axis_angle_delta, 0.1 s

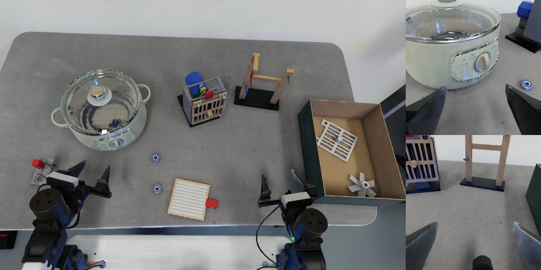R 235 -274 102, 95 14 -28, 14 -99 -2, 87. L 255 255 115, 90 -25 -37, -25 -97 5, 70. Camera 15 -4 852, 42 -6 -90, -1 -100 6

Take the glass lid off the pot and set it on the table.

left position: 5.6 0.6 5.0; rotation: 0.31 0.73 0.60 6.1; gripper: 7.0
